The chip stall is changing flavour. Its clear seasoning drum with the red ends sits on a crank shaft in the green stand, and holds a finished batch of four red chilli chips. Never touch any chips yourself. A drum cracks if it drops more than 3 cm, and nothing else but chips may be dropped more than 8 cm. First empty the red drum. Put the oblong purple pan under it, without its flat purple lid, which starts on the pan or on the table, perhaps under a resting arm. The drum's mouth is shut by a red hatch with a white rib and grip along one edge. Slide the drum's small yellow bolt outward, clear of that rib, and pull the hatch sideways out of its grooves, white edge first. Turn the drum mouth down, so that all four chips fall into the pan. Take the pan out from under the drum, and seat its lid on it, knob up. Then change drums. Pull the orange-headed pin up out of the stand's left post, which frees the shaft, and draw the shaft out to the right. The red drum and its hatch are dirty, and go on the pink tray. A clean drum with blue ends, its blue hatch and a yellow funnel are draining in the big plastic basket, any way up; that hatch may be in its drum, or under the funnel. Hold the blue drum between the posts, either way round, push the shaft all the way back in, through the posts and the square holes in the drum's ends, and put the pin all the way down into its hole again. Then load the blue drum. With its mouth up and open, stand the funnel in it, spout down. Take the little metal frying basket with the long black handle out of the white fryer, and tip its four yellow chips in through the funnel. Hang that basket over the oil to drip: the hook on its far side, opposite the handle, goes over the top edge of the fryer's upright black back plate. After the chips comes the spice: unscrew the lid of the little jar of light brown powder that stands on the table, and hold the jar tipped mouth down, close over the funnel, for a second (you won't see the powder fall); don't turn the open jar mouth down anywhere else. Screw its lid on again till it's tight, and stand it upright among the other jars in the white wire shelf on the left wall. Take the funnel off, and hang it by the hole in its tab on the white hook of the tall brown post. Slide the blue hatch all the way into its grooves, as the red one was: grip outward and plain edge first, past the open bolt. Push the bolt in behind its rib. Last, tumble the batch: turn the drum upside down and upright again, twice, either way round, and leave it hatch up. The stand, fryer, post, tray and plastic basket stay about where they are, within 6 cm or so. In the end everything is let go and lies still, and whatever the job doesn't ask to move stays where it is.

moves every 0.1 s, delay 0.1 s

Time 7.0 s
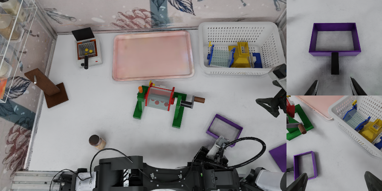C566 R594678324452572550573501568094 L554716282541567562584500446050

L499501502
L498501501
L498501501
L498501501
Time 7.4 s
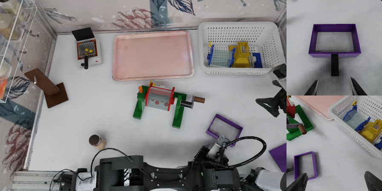C566 R593678324452572550573502568094 L554716283541567563584500446050

L498501501
L498501501
L498501501
hold
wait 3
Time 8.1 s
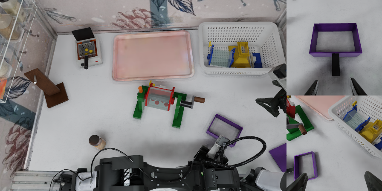C566 R593678324452571550573502568094 L554716283540567563584501446050

hold
L501501501
L502502503
L504507506
L505510509
L507510510
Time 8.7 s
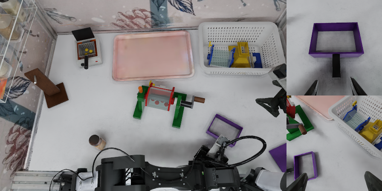C566 R593678324452571550573502568094 L554718284539567563584502446050

L508508509
L509505506499502498500
L509502503499502497500
L509503502499502497500
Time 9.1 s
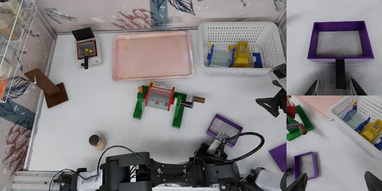C566 R593678324452571550573502568094 L555721287537567564585504447050

L509504502499502497500
L509505502499502497500
L508504502499502497500
L507502501499502497500
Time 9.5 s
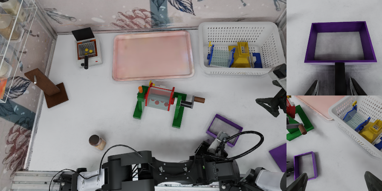C566 R593678324452571550573502568094 L556723289538567564584504446050

L507500499498502497500
L506499498498502497500
L506499497498501498500
L505499498
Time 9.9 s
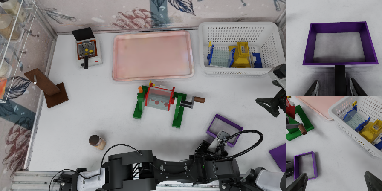C566 R593678324452571550573502568094 L557724289539567563584503446050

L505499498
L502501497
L502502497
L502502497
L502502497
L502502497
L502501497
L502501497
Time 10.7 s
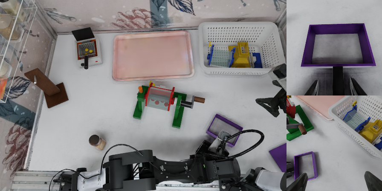C566 R593678324452571550573502568094 L558723289539567563584502446050

L501500498
hold
hold
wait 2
L501500499500501499460
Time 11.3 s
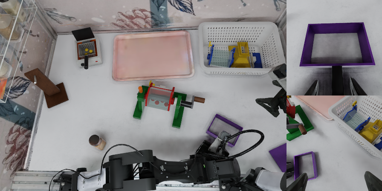C566 R593678324452571550573502568094 L558723289540567562584502445050

L501500499500500499460
L500500499500500499469
L500500499500500499485
L499500500500500500485
